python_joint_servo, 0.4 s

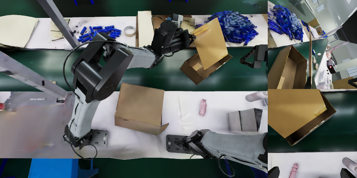R joints -39 88 87 -68 -17 -37, 295 -407 231, 45 1 -89, 1 -100 0, 92. L joints -40 130 85 40 22 -59, 445 -228 185, 47 -88 -7, -41 -29 87, 0. Camera 31 5 557, 37 4 -93, 7 -100 -2
right.servo_j([-0.686, 1.534, 1.525, -1.194, -0.302, -0.644])
right.gripper.move(0.092)
left.servo_j([-0.700, 2.266, 1.490, 0.704, 0.380, -1.025])
left.gripper.move(0.000)

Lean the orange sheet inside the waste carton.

left.servo_j([-0.699, 2.315, 1.525, 0.717, 0.354, -1.027])
